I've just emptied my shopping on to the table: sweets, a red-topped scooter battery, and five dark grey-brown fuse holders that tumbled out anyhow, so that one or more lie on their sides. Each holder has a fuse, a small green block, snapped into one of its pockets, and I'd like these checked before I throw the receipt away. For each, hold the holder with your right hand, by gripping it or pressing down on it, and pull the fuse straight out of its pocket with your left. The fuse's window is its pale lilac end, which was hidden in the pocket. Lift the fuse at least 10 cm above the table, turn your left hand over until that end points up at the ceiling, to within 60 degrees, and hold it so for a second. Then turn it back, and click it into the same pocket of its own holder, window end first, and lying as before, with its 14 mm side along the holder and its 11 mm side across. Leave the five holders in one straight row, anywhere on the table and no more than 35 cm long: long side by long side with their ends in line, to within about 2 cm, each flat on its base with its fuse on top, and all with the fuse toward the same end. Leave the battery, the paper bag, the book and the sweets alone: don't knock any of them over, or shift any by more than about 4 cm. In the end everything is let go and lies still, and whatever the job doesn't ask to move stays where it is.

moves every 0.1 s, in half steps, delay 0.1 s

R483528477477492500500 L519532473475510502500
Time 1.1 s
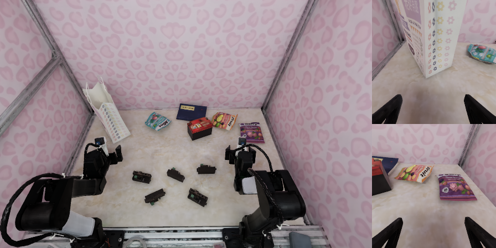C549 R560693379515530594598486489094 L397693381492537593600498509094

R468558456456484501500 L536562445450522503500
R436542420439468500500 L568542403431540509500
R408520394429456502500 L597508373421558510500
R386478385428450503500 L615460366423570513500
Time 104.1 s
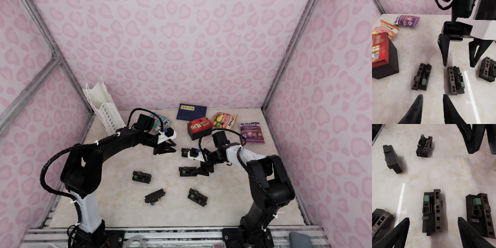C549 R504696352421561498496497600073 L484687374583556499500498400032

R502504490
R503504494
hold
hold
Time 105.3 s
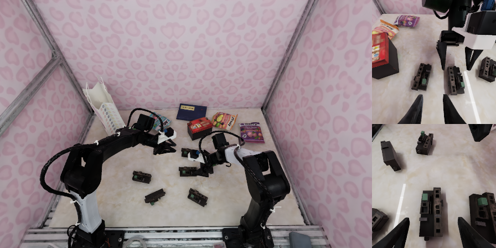C549 R504706353420560497494497600073 L484687374583556499500498400032

R503548500500500500500
R503534494499502499500
R504520493
R503512492
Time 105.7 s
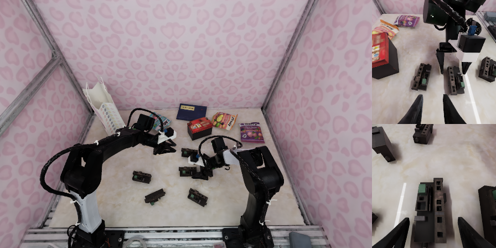C549 R504710353420560497494498600073 L484687374583556499500498400032

R503510494
R504510493
R503510492
R503510492
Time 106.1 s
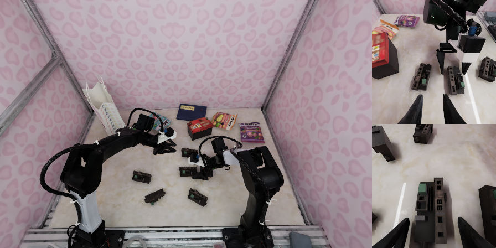C549 R504710353420560497494498600073 L484687374583556499500498400032

R503508494
hold
hold
hold
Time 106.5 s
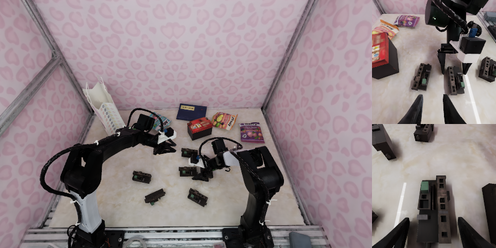C549 R504711353420560497494498600073 L484687374583556499500498400032

hold
hold
R500500500500500500460
R500500500500500500460
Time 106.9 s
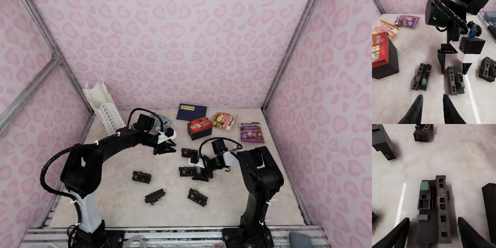C549 R504711352420560497495498600054 L484687374583556499500498400032

R500502500500500500460
R500502500500500500460
R500500500500500500460
R501500499499500499460
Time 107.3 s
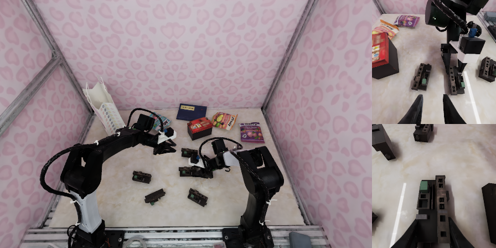C549 R504711353420560497495498600041 L484687374583556499500498400032

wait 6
R503476489492500497490
R506452477485500496490
R506424486489502497490
R501400504499502499490
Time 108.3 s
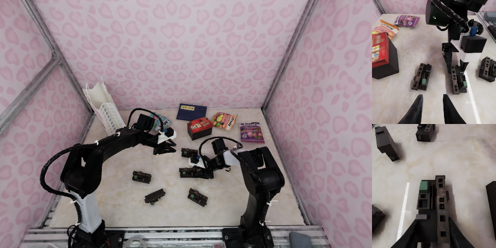C549 R505706350422562493495505600041 L484687374583556499500498400032

R498412533507506502490
R495438549511508503490
R498468555508510500490
R499480559508512500490
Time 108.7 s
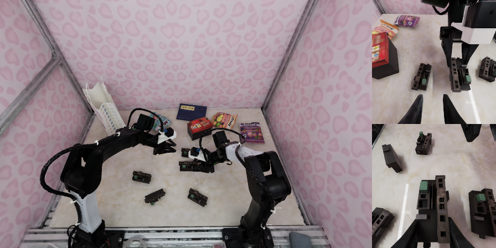C549 R505698355422562498498501600041 L484687374583556499500498400032

R498486566507510502490
R498492566508510503490
R495510558510508504490 L513506490504506499500
R494526548513506504490 L526512481509512497500
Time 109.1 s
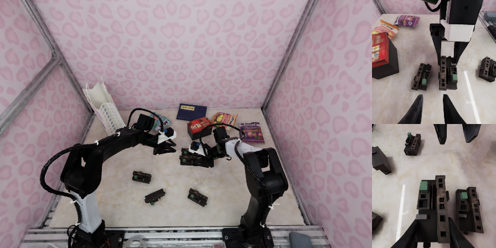C549 R505698362422563502503501600041 L484687374583556499500498400032

R494530531510502504490 L540530469506514500500
R496530515506500503490 L550546457501516501500
R497516508 L542546462497512503500
R497506508506500503490 L526542472496508504500
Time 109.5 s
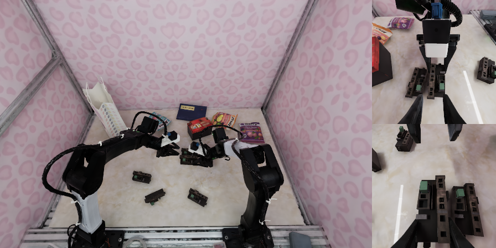C549 R505704364422563502504502600041 L491690368583556494492500400032

R497498511507500504490 L509528489
R497498511507500504490 L503518497
R496498510506500503490 L501516499
R497498508506500503490 L500516497
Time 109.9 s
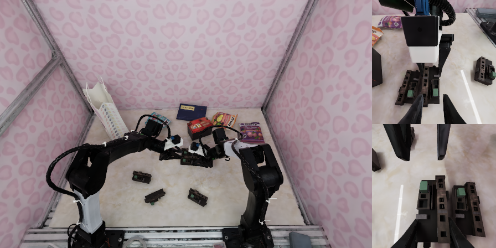C549 R505704364422563503504501600041 L492692367582556492491499400032

R496498507 L501516499
R497500506 L499518499
L499516499
L499514499
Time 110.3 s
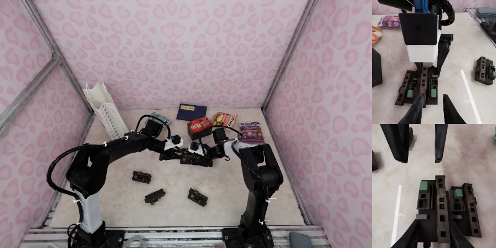C549 R505704365422562504504499600041 L492693367582557492491498400032

L500506500
hold
hold
hold
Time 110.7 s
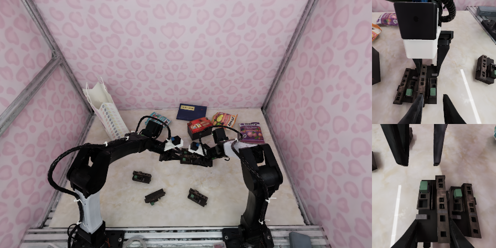C549 R505704365422562504504499600041 L492694367582557492491498400032

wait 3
R499502501501498501490 L504498501501500496500
R497508506503498503490 L507498504503500494500
R497516506 L511506506504502493500
R499522504 L514512506503502492500
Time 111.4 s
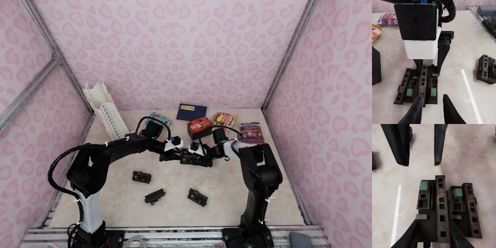C549 R505706366422562504504499600041 L492694368582556494492501400032

R499524501 L518526502502504490500
R499524499 L520534497500504492500
R497518500 L523534495500506492500
R497512500 L521530493502506490500
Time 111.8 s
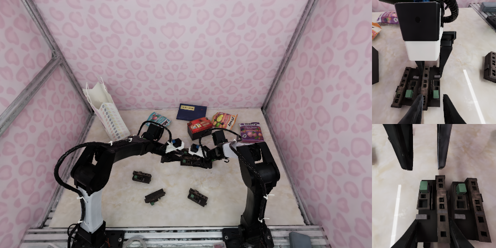C549 R505710366422562504504499600041 L494702368583556493491501400032

R500514497500500500490 L517524495502506490500
R503522492497500497490 L516522493500504492500
R513538482490502490490 L513514493499504493492
R523554475485504481490 L509508489496504496492
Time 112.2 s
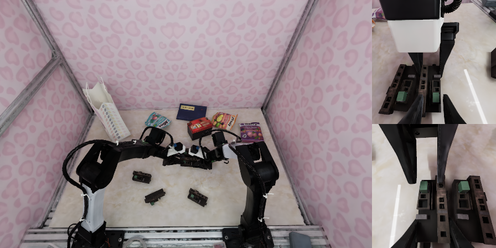C549 R505711365421562504504499600041 L495707368583555493491502400029

R523554475485504481490 L507500490496504496495
R523552475486504480490 L506496492496504496500
R522552473485504479490 L506496492496504496500
R522550473485504479490 L506496492496504496500
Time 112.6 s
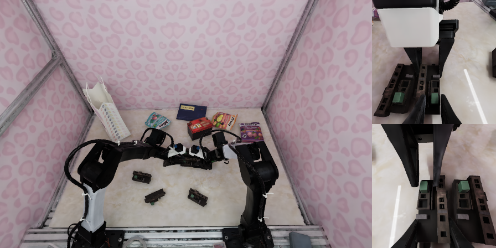C549 R505711365421561504504499600041 L495707367583555493491502400024

R523550475485504479490 L506494492496504496500
R523550475485504479490 L504494493496504496500
R522550476486504480490 L504494493496504496500
R523548478488504479490 L506494494
R523548478488504479490 L503496497
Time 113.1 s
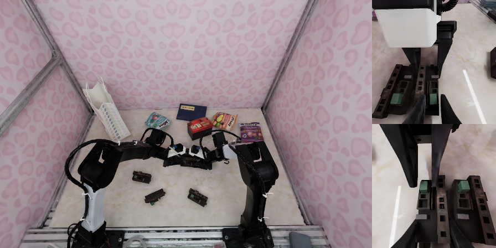C549 R505711365420560504504499600041 L495707366584554491489500401024

R523548478486504477490 L503496500
R523548478486504477490 L501496501
R523548478488504479490 L500496503
R523548478488504479490 L500496503
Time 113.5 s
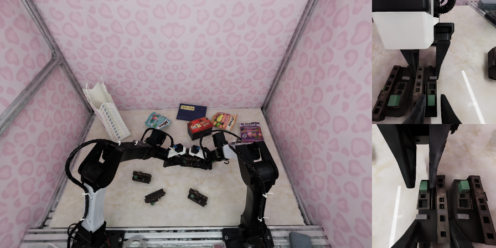C549 R505711365420560504504499600041 L496707366584553490489499401024

R523548478488504479490 L501496504
R523548478488504479490 L501496504
R523548478488504479490 L501498504
R523548478488504479490
R523548478488504479490
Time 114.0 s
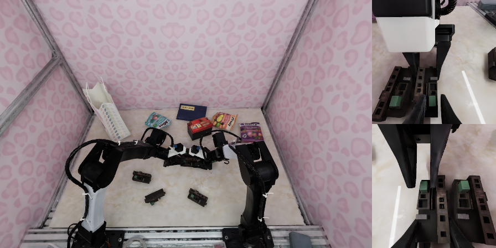C549 R505711365420560504504499600041 L496707366584553490489500401024

R524548479486504477490
R523548478486504477490 L501502501500500500488
R523548478488504479490 L503504503500500500488
R523548478488504479490 L500514500500498503493
R524548479488504479490 L496526499499498504500
